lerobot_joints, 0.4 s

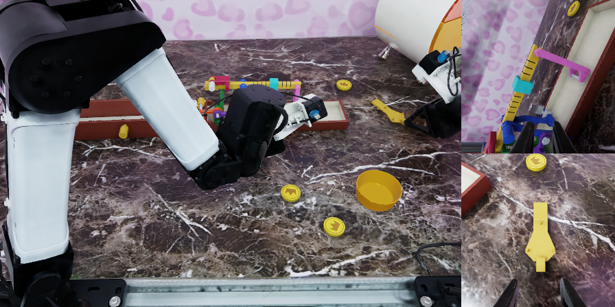R joints -18 96 39 2 -34 -40, 362 -319 33, 60 39 -70, 55 -84 1, 38. L joints -58 111 41 49 -40 48, 330 -12 86, 92 -26 -29, -37 -39 -84, 20. Camera -219 45 540, 70 1 -72, 0 -100 -2
{"right_j1.pos": -17.7, "right_j2.pos": 96.5, "right_j3.pos": 38.6, "right_j4.pos": 2.2, "right_j5.pos": -33.8, "right_j6.pos": -40.2, "right_grip.pos": 41, "left_j1.pos": -57.8, "left_j2.pos": 111.1, "left_j3.pos": 41.4, "left_j4.pos": 48.9, "left_j5.pos": -39.6, "left_j6.pos": 47.7, "left_grip.pos": 21}

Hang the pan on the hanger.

{"right_j1.pos": -16.0, "right_j2.pos": 101.0, "right_j3.pos": 39.6, "right_j4.pos": 6.4, "right_j5.pos": -33.0, "right_j6.pos": -38.7, "right_grip.pos": 39, "left_j1.pos": -57.8, "left_j2.pos": 111.1, "left_j3.pos": 41.4, "left_j4.pos": 48.9, "left_j5.pos": -39.6, "left_j6.pos": 47.7, "left_grip.pos": 21}
